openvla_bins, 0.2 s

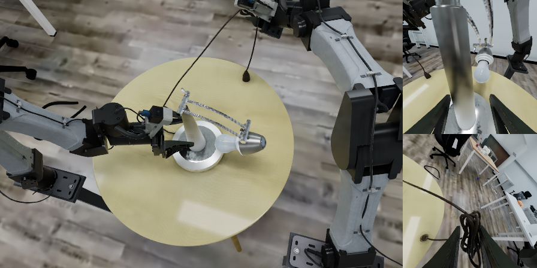R 129 -313 721, -57 -38 72, 26 -92 -28, 34. L -33 -6 715, 100 -3 9, 7 91 -41, 68. Camera 774, -13 -41 -90

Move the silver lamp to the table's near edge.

128 128 128 128 128 128 17 129 131 131 126 117 102 191
